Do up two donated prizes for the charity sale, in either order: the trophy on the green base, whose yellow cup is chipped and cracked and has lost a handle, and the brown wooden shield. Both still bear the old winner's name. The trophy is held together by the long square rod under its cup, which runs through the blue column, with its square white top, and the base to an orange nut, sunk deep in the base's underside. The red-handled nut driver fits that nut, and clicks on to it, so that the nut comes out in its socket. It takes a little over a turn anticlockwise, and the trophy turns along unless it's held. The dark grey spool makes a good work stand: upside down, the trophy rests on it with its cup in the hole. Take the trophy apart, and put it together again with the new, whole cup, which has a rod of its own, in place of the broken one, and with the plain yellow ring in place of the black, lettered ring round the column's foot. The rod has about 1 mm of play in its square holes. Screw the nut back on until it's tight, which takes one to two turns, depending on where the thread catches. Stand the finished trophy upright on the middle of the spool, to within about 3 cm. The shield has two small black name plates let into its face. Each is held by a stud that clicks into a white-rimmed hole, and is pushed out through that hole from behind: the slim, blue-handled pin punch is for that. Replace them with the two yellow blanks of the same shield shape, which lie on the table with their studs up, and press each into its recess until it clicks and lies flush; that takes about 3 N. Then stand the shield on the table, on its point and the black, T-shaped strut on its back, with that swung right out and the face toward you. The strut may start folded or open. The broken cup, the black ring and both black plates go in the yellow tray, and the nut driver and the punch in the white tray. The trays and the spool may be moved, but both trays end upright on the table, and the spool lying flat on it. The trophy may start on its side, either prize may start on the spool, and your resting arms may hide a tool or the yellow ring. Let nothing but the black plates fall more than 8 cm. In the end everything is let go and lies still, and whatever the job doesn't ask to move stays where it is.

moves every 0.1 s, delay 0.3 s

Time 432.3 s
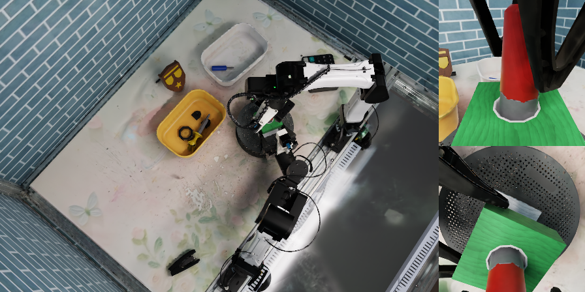C574 R541808362494600496424498564053 L542820358463500593593499537072

R501501499499500500460
R501499499499500501467
R501499500500500501476
R501499500500500501476
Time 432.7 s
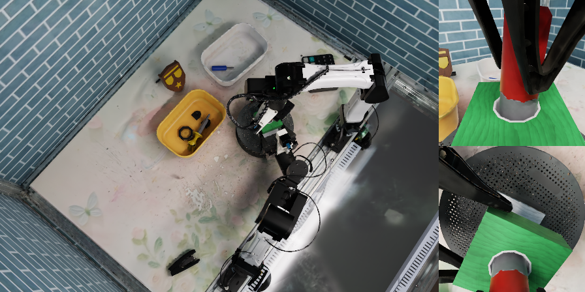C574 R542809361495600495423500564026 L542820358463500593593499537072

R500499500500500500476
hold
hold
hold
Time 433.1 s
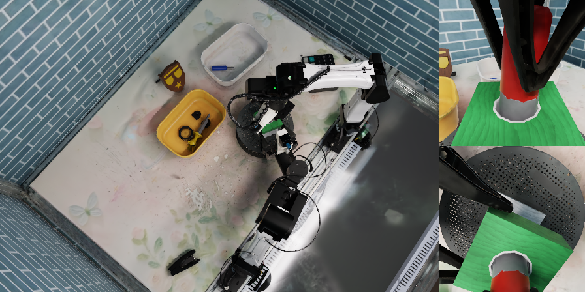C574 R542809361495600495423499564026 L542820358463500593593499537072

hold
R499499499501499498490
R499500498503497496490
R498502498504497495490
R497506499506496493490
R498509499505520494490
R498508500503545495490
R499508500501566497490
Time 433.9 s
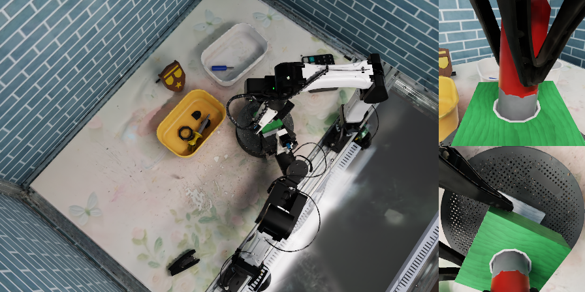C574 R542809361497600496423500563026 L542820358463500593593499537072

R499509500500577497490
R499510500500582497490
R499510500500584497490
R499511500500586497490
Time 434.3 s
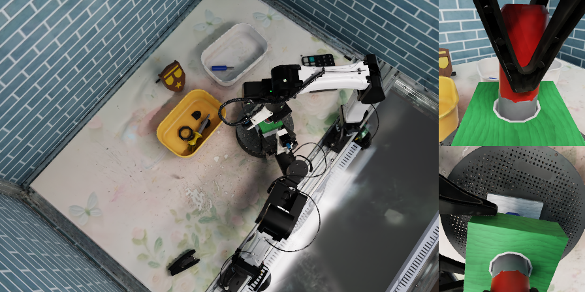C574 R541809360499600498461501592026 L542820358463500593593499537072

R499511499499586497490
R499511499499587497490
R500512499499587497490
R500513499499587497490
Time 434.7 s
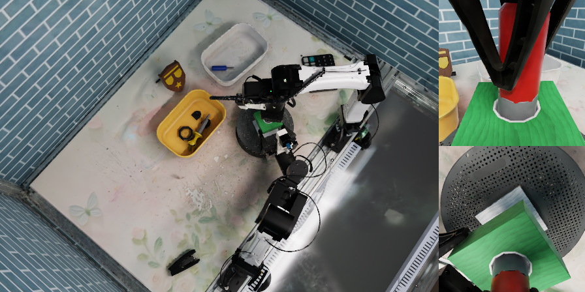C574 R541809361498600498539503592026 L542820358463500593593499537072

R499513499499587497490
R499513499499587497490
R499514499499587497490
R499513499499563497490
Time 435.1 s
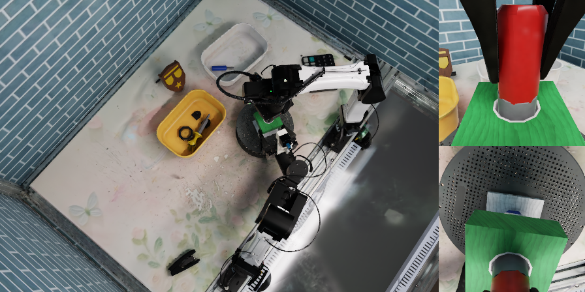C574 R540809361497600498594503533026 L542820358463500593593499537072

R499514499500540497490
R499514499501521497490
R498514499501511498490
R500500500500500500490
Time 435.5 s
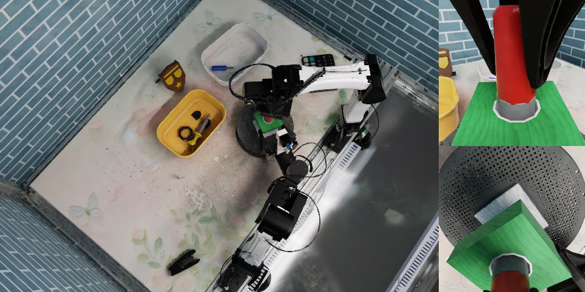C574 R540810362497600499595503468026 L542820358463500593593499537072

R500500500500500500490
hold
hold
hold
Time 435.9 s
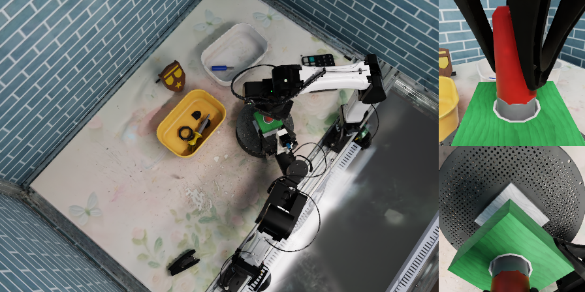C574 R540810362497600499592503462026 L542820358463500593593499537072

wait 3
R499500500500500500524
R499500500500500500524
R499500500500500500520
R499500502
R499500502
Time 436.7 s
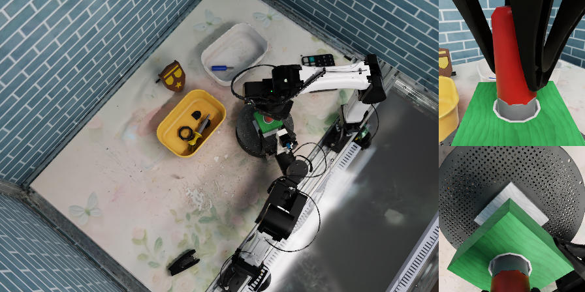C574 R541810361497600497592502462047 L542820358463500593593499537072

R499500502
R499501502502478501500
R499501502503456501500
R499501502503437501500
R500501502504428502500
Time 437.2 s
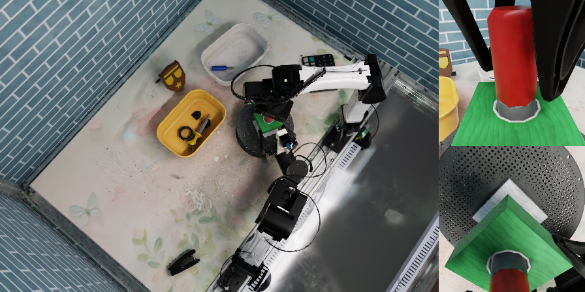C574 R540810361497600497593502463048 L542820358463500593593499537072

R500501502504423502500
R500501502504421502500
R500501502504419502500
R500501502504419502500
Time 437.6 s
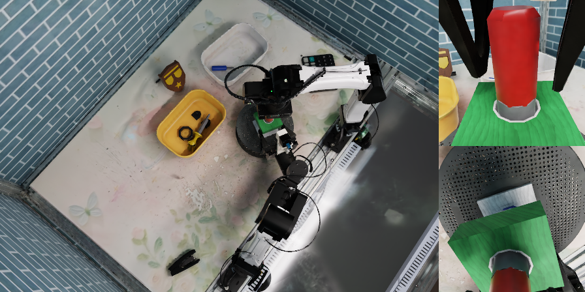C574 R540809360497600497597504525048 L542820358463500593593499537072

R500501502504418502500
R500501502504418502500
R500501502504418502500
R500501502503418502500
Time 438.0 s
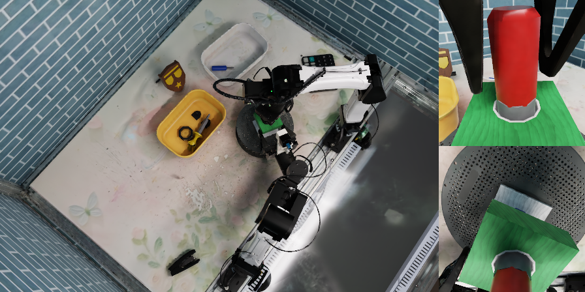C574 R541809360497600496560505580048 L542820358463500593593499537072

R500501501503418501500
R500501501503418501500
R500501500503418501500
R500501500503418501500
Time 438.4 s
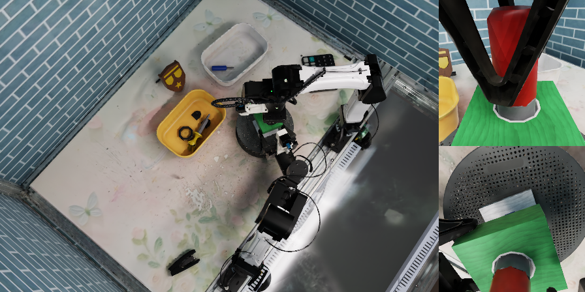C574 R541809360498600497487503599048 L542820358463500593593499537072

R500501500502440500500
R499500500502462499500
R498501500501480498500
R499502500501489497500
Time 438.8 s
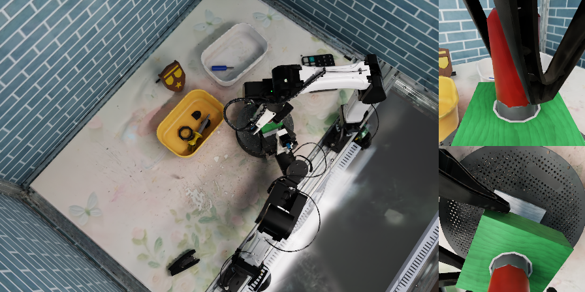C574 R542810361498600498418499557048 L542820358463500593593499537072

R501504500501494496460
R503504500501496496460
R502503500501497497472
R499503500501498499476
